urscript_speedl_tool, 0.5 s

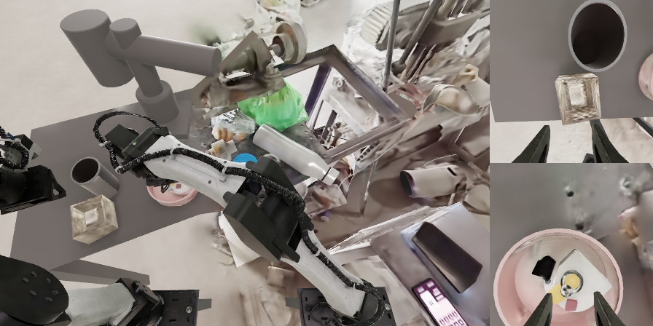R -206 545 304, -7 92 39, 98 -1 21, 41. L -438 446 193, -8 97 24, 95 0 32, 41. Camera 623, -1 85 53, 100 1 0

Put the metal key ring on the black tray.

speedl(in_tool([-0.007, -0.002, 0.017, 0.01, 0.01, 0.00]), a=5) # right
rq_move(146) # right
speedl(in_tool([0.000, 0.000, 0.000, 0.00, 0.00, 0.00]), a=5) # left
rq_move(145) # left
